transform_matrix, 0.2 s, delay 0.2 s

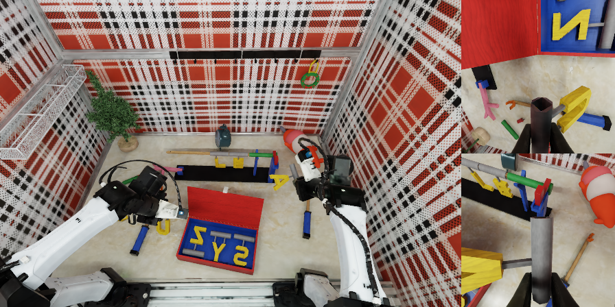R 298 -297 233, 66 25 -71, 34 -94 -1, 19. L 228 167 169, 33 -12 -93, -91 21 -35, 19. Camera -124 -61 882, 65 -1 -76, -1 -100 0
right matrix: 0.669 0.341 0.660 0.298 0.238 -0.940 0.245 -0.297 0.704 -0.007 -0.710 0.233; gripper: 0.019
left matrix: -0.238 -0.912 0.334 0.228 -0.970 0.208 -0.124 0.167 0.044 -0.354 -0.934 0.169; gripper: 0.019

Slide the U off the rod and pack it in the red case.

right matrix: 0.667 0.342 0.662 0.298 0.238 -0.940 0.246 -0.297 0.706 -0.007 -0.708 0.234; gripper: 0.014
left matrix: -0.211 -0.953 0.218 0.188 -0.976 0.193 -0.101 0.129 0.054 -0.234 -0.971 0.169; gripper: 0.016
